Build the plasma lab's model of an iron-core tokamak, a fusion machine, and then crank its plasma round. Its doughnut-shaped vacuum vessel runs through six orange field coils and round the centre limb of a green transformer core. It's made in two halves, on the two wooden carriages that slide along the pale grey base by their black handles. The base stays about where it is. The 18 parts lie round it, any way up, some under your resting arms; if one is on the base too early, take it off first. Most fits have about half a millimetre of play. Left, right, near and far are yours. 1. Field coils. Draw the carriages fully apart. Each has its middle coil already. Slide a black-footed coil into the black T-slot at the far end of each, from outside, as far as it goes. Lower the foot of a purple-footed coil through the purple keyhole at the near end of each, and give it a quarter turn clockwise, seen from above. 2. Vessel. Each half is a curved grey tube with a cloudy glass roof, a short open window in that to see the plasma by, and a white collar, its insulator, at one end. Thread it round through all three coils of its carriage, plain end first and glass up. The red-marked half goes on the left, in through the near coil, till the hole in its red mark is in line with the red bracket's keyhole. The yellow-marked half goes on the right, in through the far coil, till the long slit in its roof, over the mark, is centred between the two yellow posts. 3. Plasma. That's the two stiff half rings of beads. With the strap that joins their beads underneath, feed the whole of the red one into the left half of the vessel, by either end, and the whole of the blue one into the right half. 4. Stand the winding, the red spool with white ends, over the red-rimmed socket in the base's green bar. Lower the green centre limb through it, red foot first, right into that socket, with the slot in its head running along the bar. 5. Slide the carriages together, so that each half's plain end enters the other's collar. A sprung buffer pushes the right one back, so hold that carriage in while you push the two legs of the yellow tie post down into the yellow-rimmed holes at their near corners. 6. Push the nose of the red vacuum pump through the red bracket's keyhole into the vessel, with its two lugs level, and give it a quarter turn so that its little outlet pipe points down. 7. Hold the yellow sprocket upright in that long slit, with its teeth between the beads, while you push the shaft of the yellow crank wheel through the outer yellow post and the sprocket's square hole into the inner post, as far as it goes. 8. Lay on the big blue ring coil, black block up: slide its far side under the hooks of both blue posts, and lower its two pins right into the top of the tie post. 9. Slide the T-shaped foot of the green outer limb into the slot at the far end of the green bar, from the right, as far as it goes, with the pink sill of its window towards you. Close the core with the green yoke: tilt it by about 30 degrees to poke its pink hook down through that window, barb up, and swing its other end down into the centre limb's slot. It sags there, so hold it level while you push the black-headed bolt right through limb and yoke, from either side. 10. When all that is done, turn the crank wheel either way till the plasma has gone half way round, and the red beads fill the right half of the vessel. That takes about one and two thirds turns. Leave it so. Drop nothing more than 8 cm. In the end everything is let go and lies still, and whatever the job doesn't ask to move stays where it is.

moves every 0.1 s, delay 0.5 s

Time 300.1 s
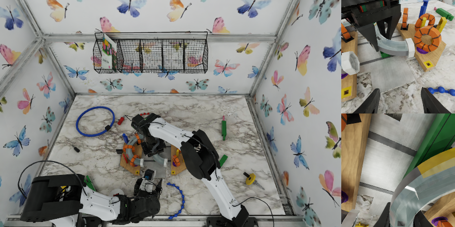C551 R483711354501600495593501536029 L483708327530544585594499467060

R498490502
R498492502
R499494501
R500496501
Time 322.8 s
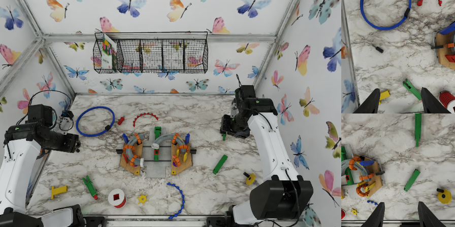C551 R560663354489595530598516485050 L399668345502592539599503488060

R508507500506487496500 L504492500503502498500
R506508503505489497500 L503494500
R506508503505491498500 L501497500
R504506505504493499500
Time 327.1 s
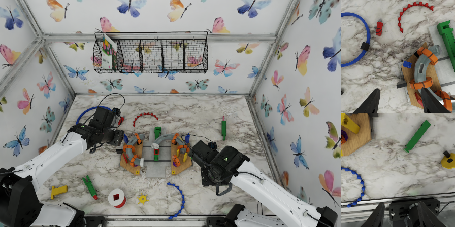C551 R542681316513596523599488497051 L440685367507584554597507475060

R468517517522502501500 L539517494508496494500
R467517513522501503500 L538516492508496493500
R466518510523501504500 L537516490508496493500
R467517507523500505500 L534515489508496493500
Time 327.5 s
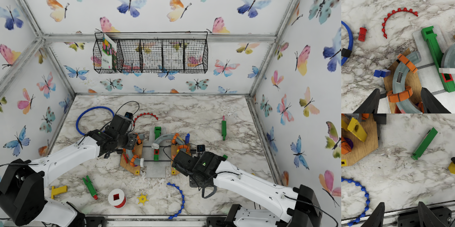C551 R532690320519592534598482495051 L455691367512580559596506474060

R467517504523500507500 L528515492507496493500
R469516501523500508500 L522514495506496494500
R472514500522500509500 L516513497505496495500
R480506503518501508500 L510510499504496497500
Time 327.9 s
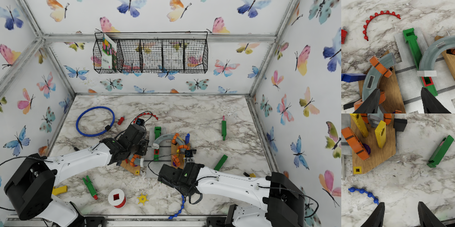C551 R522699321517586547598483496051 L468696363517576563596502472060

R484502503517501508500 L506509501504497498500
R487500502516501508500 L502510502503497499500
R489502499515499506500 L501511503502498500500
R492502499514500505500 L500512502
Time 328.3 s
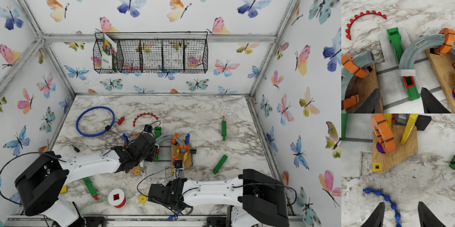C551 R512708318511579560599487498051 L477699360521572566596497473060

R493499501513500504500 L499511501
R494497502512500503500 L500509500
R496496502511500503500 L500508500
R497497501511500503500 L500509501
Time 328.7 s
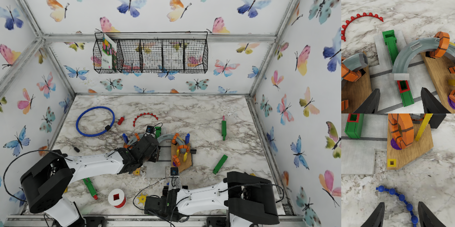C551 R507712317505574567600494499051 L480700361522570568596495473060

R498497500511500502500 L500509501
R499497501510500502500 L500508501
R500495503509500501500 L500507500
R502493505509501501500 L500505500
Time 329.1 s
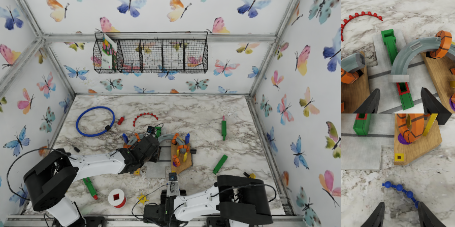C551 R504714315501571571600498500051 L480701362522570568596496473060

R502492505508501500500 L499505500
R503492505508501499500 L499505500
R503492504508500499500 L499505500
R503493504507500498500 L499505499
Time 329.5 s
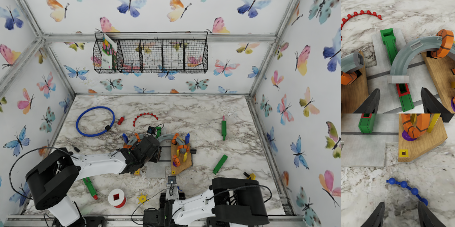C551 R503716314499569573600501501051 L480702362522570568596496473060

R503493504506500498500 L498505499
R504495504505501498500 L497504499
R503496503503501499500 L497503499
R502498501
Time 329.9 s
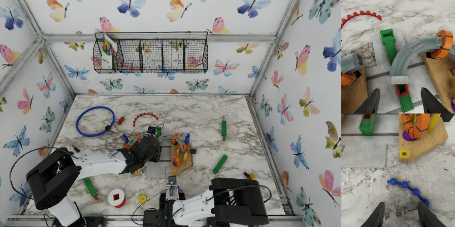C551 R503715314498568574600502501051 L481703362522569568596495473060

hold
hold
hold
hold
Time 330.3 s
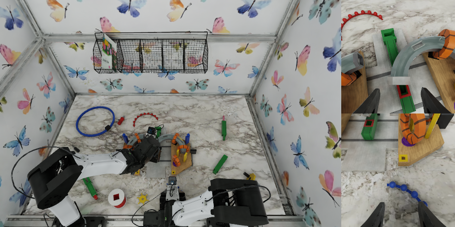C551 R503714316499564577600501500051 L480704363521569569597496474060

hold
L502503503501499500500
L503507507502498500500
L503509510
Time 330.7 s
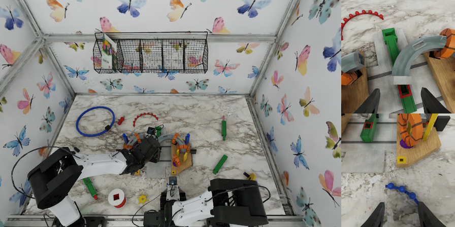C551 R504714316500563578600501500051 L480704363521569569597497475060

L504508511
L505503511502499498500
L506500511503499498500
L505498511503499498500
L505497512503499498500
L505497513503499498500
L504497513
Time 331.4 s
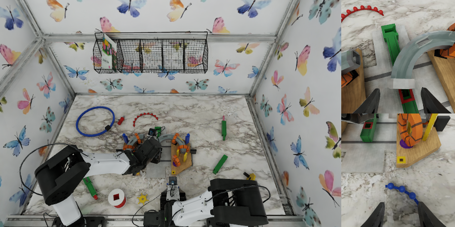C551 R504714316500563578600501500051 L480709364519570569597498475060

L504495511
L504493509
L504492508
L504492508
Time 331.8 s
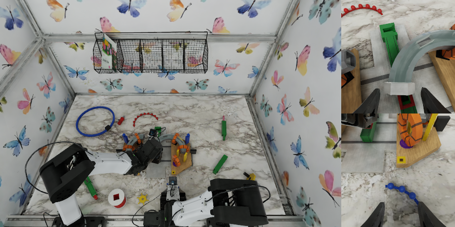C551 R504714316500563578600501500051 L481710365519569570597498476060

L504492508
L503494506
L501497503
hold
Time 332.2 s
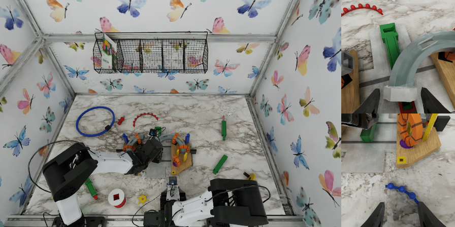C551 R504714316500563578600501500051 L481711366519569570597498477060

hold
hold
L500500500499500501460
L500500500500500501460
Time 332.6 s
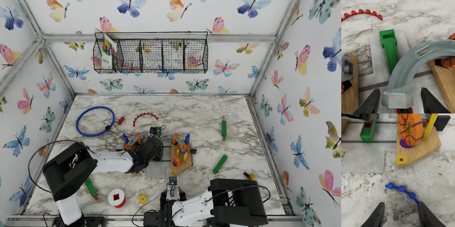C551 R504714316500563577600501500051 L482709368520567572597496477060

L500501500499500501460
L503501497499501499465
L503501497499501499465
L503501498499501499465
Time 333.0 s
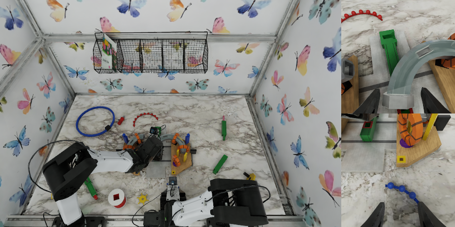C551 R504714316500563577600501500051 L482709368519567572597497477042

L503501498
L502501498
L502501498
L502501499
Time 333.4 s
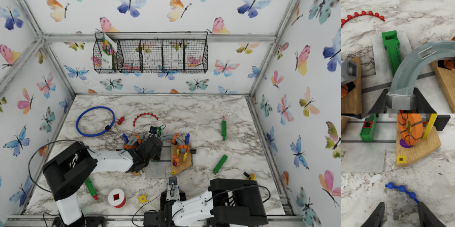C551 R504714316500563577600501500051 L481709368518567572597498478036

L501501499
hold
L503498501497505501508
L505496503495509503500
L506496504496512503500
L506497504497514502500
L506498501499511501500
L505498499500508500500
L504498499500505500500
L503498499501504500500
L503497499501503500500
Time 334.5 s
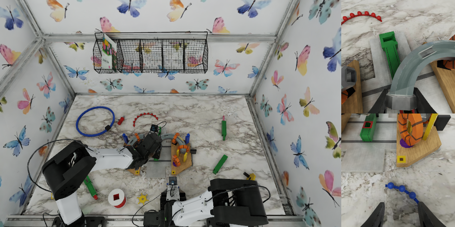C551 R504714316500563577600501500051 L482709370520570569596499473037

L503497499501503501500
L502498500
L502498500
L502498500
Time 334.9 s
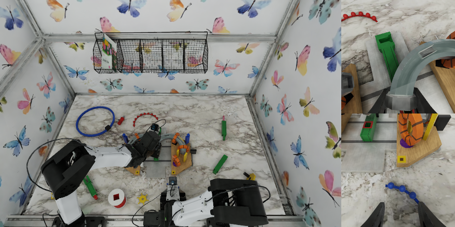C551 R504714316499563577600501500051 L482709370524571566595499468037

L501498499
L501498499
L501498499
L501498499
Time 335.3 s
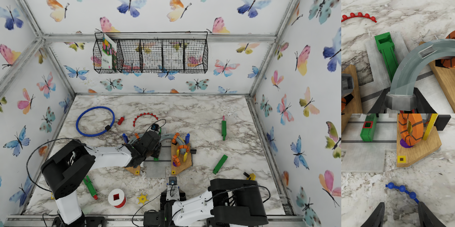C551 R504714316499563577600501500051 L482709371524571566594499466036

L501498499
L501499499
L501498499
L501498499
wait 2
L502499502500505499500
L503499505500509499500
L504499507500513499500
L505499508500515499500
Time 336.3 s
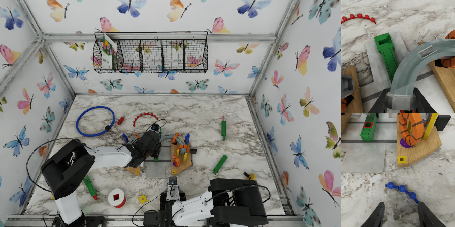C551 R504714316499563577600501500051 L482708371524571567594500466036

L506499509500515499500
L507499509501515499500
L509500509500515499500
L509502508500516498500
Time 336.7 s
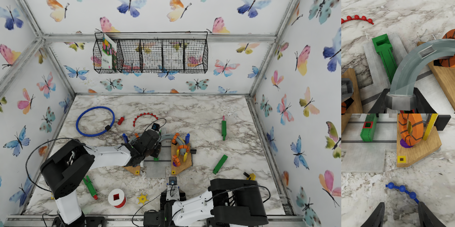C551 R504714316499563577600501500051 L483708371529571564591500459036

L510502508500516498500
L511502507500516498500
L512502507500516498500
L511502507499516498500
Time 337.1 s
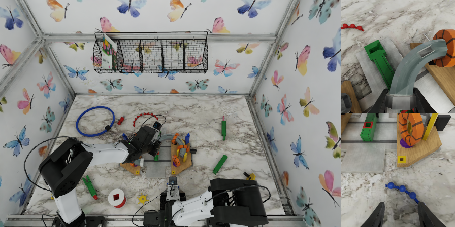C551 R504714316499563577600501500051 L484708373537571560585501447036

L509503505499512498500
L507503503499508498500
L505503502499505498500
L504503502499503498500
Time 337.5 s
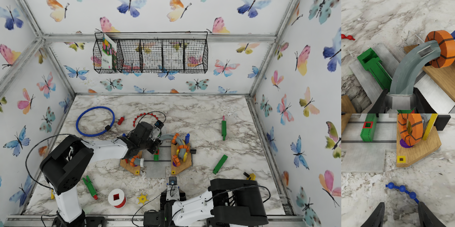C551 R504714316499563577600501500051 L486707375546571554576501435036

L504503502499503498500
L504503501
L503502501
L502502501
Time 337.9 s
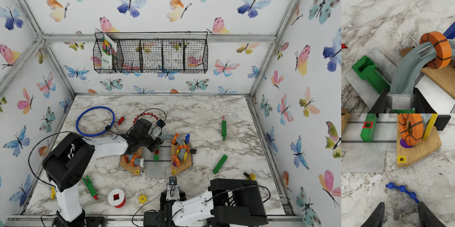C551 R504714316499563577600501500051 L487707376551571549568501427036

L502502501
L502502501
L501501500
hold
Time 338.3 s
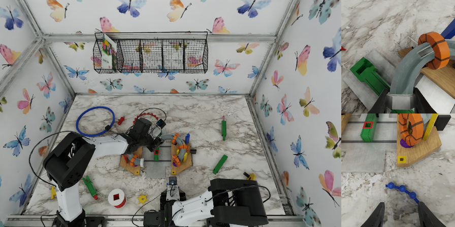C551 R504714316499563577600501500051 L488708376553571547566501425036

hold
hold
L501501500500500500500
L502500501500503500500
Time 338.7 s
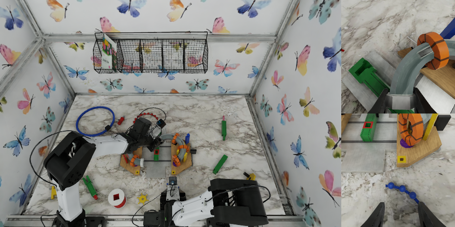C551 R504714316499563577600501500051 L488708377554571546566500424036

L504500502500505500500
L506500503500508500500
L507499502500509500500
L508500502500510500500
L508500501500510500500
L507500500500508500500
L506501500500507500500
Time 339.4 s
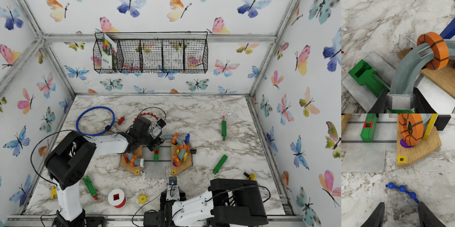C551 R504714316499563577600501500051 L488708377555570545564500423036

L505501499500506500500
L504500498500505500500
L505500498500505500500
L505500499500507501500
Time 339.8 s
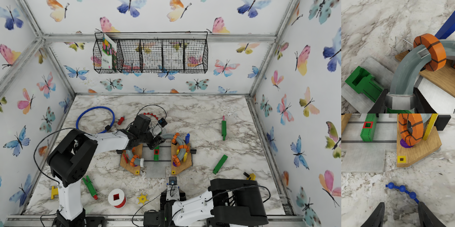C551 R504714316499563577600501500051 L490708378559570539556499417036

L505500498500506501500
L504500498500504500500
L503500498
L503500498
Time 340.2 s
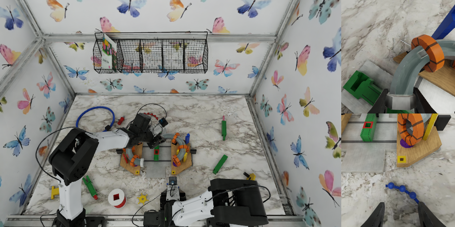C551 R504714316499563577600501500051 L491708379561570537552500415036

L503500498
L503500498
L502499498
L502500498
